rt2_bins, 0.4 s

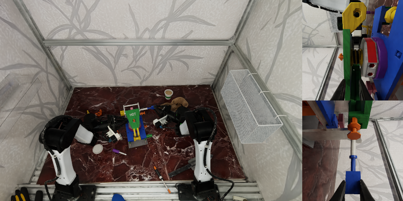R 447 -103 117, 53 85 0, 3 -2 100, 24. L 344 77 135, 25 -97 0, -1 0 -100, 22. Camera -121 -72 892, 63 0 -78, -1 -100 0

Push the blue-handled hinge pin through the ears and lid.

0 126 136 128 128 128 128 255 128 128 128 128 128 128 193
